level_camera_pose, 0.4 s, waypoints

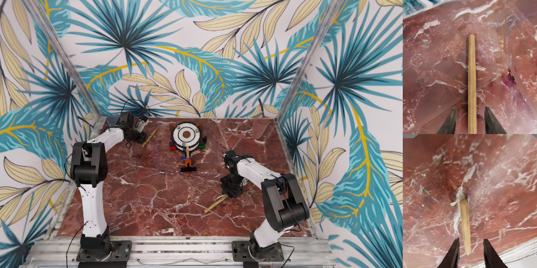R 135 865 327, -17 97 -17, 58 -4 -81, 31. L -311 858 661, 24 83 51, 90 1 -43, 33. Camera 911, 2 78 63, 100 -2 0
R534716332483597483558496419031 L422714415524583551590501457033

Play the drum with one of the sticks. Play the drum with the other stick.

R532714333476596483558501419032 L422714415524583551590501457034
